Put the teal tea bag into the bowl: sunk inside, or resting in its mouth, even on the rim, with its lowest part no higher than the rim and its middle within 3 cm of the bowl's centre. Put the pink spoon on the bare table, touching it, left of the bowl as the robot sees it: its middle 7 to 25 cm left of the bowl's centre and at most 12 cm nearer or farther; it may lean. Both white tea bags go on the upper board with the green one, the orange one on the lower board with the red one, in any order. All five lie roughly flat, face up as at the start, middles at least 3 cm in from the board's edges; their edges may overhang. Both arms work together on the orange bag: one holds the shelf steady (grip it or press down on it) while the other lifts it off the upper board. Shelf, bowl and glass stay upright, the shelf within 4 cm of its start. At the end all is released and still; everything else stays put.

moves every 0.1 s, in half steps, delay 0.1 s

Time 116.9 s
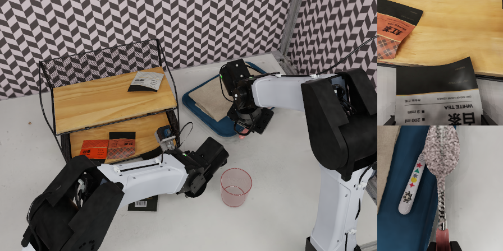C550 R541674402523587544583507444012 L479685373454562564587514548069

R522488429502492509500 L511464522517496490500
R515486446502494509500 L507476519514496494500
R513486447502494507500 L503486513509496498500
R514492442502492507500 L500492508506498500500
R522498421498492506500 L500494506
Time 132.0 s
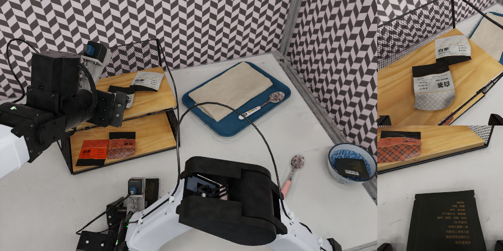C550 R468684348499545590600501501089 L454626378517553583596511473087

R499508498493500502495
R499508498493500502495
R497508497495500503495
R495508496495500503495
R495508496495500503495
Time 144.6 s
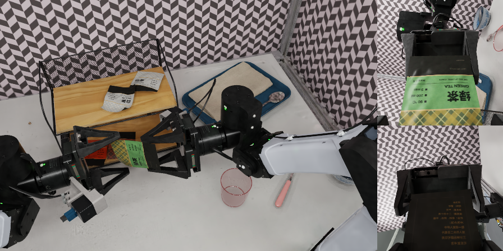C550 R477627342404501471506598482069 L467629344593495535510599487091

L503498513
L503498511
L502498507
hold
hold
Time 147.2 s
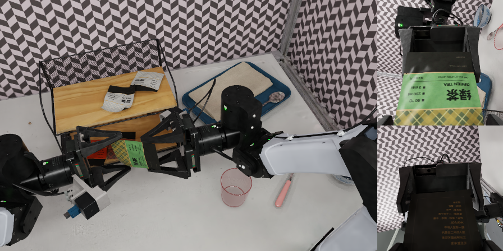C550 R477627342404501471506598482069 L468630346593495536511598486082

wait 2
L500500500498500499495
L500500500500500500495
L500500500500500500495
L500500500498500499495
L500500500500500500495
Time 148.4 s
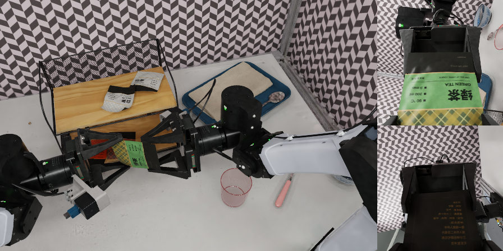C550 R477627342404501471507598482069 L468629346593495536511598486070

L500500500498500499508
hold
hold
hold
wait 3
R499500502500500500523
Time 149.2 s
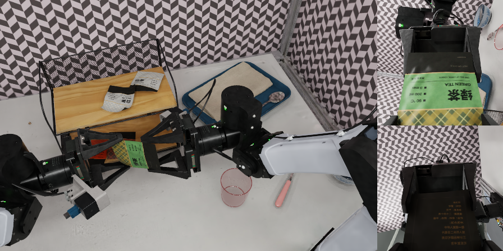C550 R477627342404501471507598482069 L468629346593495536511598486070

R499500502500500500523
R498500499500500500513
R498500499
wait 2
R518498497499496502500
R537498494501490502500
R558496514500504500500 L490486512498488491500
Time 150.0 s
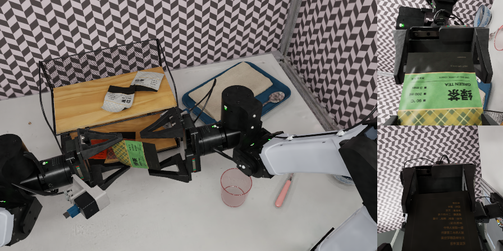C550 R477628343404501471507598481091 L468629346593495536511598485070

R571490528502516501500 L480472521493476481500
R553486517503514503500 L480472519495476482500
R548486515504522501500 L476478518489472480500
R545492517500530500500 L474486518483468479500
R552490521500540500500 L468496518476464475500
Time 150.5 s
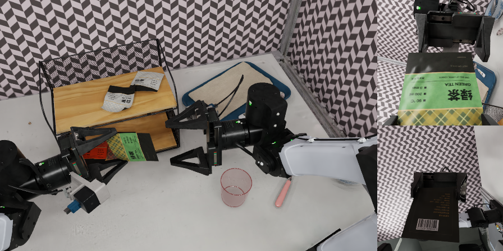C550 R488628348402501483505598480091 L465627348588491547520596481070

R555486528502546501500 L465498521472460474500
R543488516500534500500 L464496523475458472500
R533492507500524500500 L462490525475456470500
R520498503498512499500 L460490524477454471500
R510502501496508499500 L458490526477454471500
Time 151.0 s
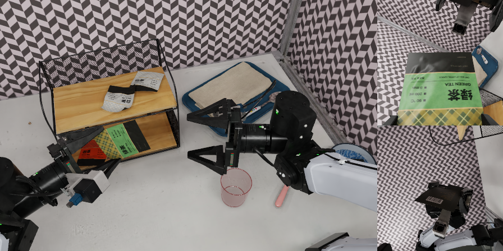C550 R497625351400500503500598483091 L459628350573489567539588472070

R506502502 L458494526475454470500
R504502499 L457500528473452470500
R503498497 L457506528471452469500
R503498497 L457508528471452469500
R503498497 L457510528471452469500
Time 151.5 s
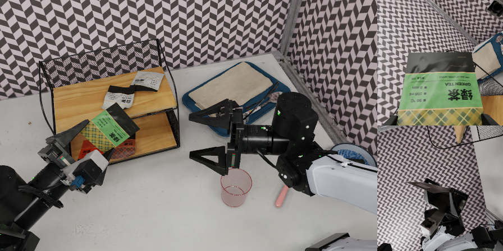C550 R498625351400501506500598481091 L454626353552490585559576473070

L460508526471452469500
L461504527473452470500
L461496529476452468500
L462488531478452469500
L463488529478454469500
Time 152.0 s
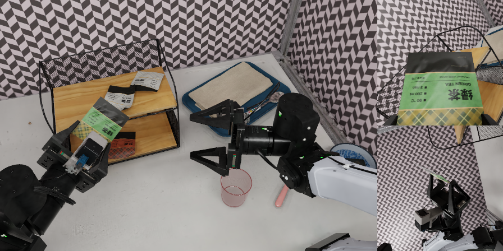C550 R498625351400501506500598481091 L449629355528500596577560478070

L465490528478454469500
L468492524478454469500
L470494525478454469500
L470498525478456469500
L472508527475456470500
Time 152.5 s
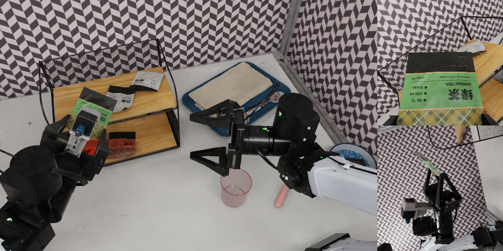C550 R498625351400501506500598481091 L446627359504511599590543491070

L474514528473456470500
L477516529473458470500
L478516527473458470500
L478518527473458472500
L480522528473458472500
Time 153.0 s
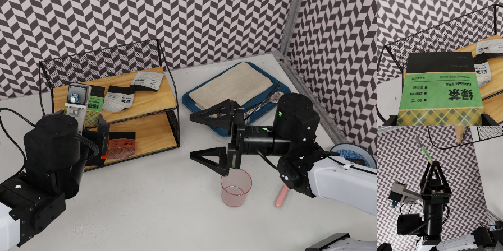C550 R498625351400501506500598481091 L443626364484527595596525509070

L479524530472458474500
L479530530472458474500
L478534533470458475500
L478536535470458475500
L473538538468458474500
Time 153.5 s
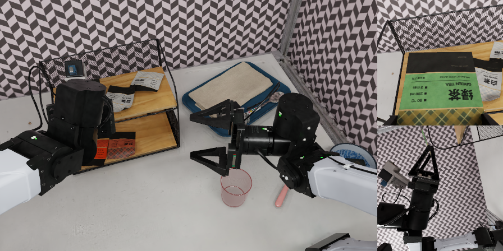C550 R498625351400501506500598481091 L443628371471545584596510527070

L469542537467458476500
L471546538467460478500
L477550539465462478500
L478552550473474484500
L479550552482484491500
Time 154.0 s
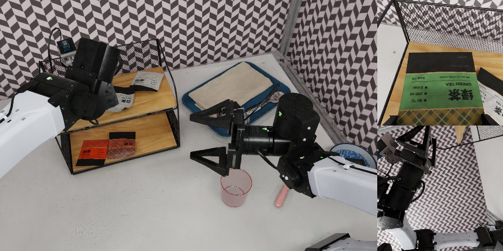C550 R498625351400501506500598481091 L440630382462563568587501549070

L478548548488492497500
L480544542494494500500
L484540535
L486538529
L490530528
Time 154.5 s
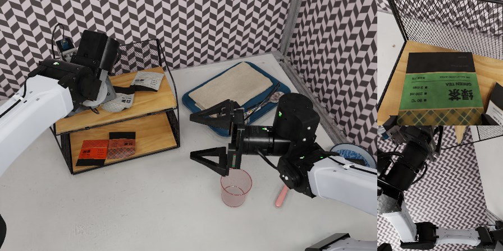C550 R498625351400501506500598481091 L436637388459568561584502554070

L492532521
L492538512495500503500
L494542507493500504500
L492540506492500506500
L491544504490500506500
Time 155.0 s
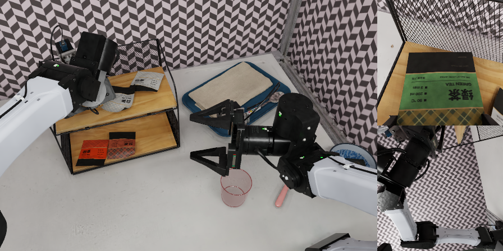C550 R498625351400501506500598481091 L435639390460568561584501554070

L491544502490500506500
L493538504492500506500
L492536506493500504500
L494530507495500505500
L494530507495500505500
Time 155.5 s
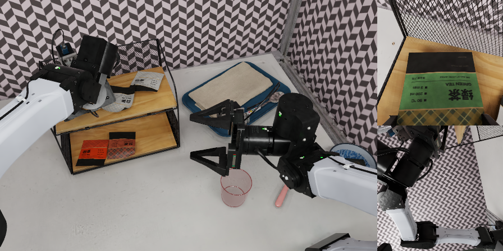C550 R498625351400501506500598481091 L435641389459569560584502554070

L493530509495500505500
L493528509495500505500
L494524507495500505500
L495516505
L497502503
hold
